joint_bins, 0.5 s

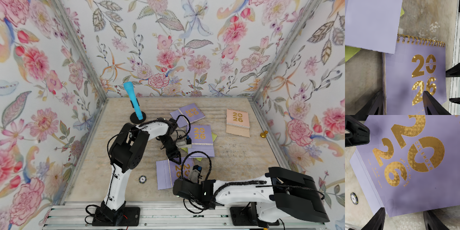R joints 78 93 41 -10 19 101, 126 19 27, 41 36 -84, -36 -78 -51, 52. L joints -31 125 86 -60 39 48, 256 24 28, -44 -46 -77, -83 -11 54, 54. Camera -61 60 798, 64 0 -77, 0 -100 0

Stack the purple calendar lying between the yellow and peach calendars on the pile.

138 134 138 126 140 138 141 130 115 111 131 129 133 148
